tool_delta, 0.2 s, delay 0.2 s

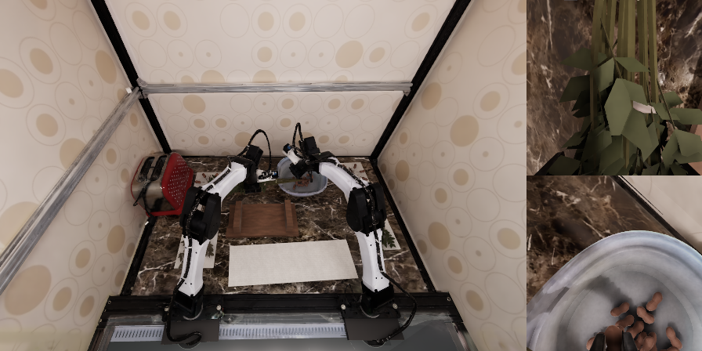R 145 766 682, -31 78 54, 72 -18 67, 13. L -41 785 608, 11 91 39, 13 38 -92, 74. Camera 896, 0 77 64, 100 0 0

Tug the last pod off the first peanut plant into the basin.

R511498510501499499498 L500499498501500500489
